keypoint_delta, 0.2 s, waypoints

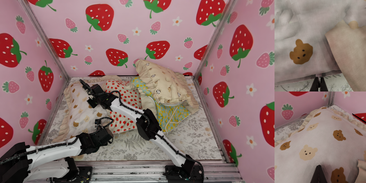R -315 729 534, -68 54 49, 58 0 81, 0. L -225 822 312, -7 81 58, 100 3 8, 4. Camera 876, 0 78 63, 100 0 0

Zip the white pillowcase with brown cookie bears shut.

R501520500508513494508513494 L539495509500490513509492512
